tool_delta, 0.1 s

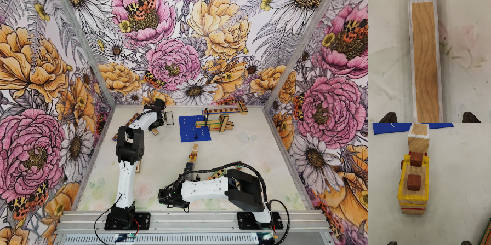R 47 798 314, 26 55 79, 97 -13 -22, 55. L -193 814 650, -27 89 36, 82 1 58, 55. Camera 866, 1 77 64, 100 -1 0

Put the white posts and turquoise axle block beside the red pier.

R502483533506510514499 L510497501501504497499
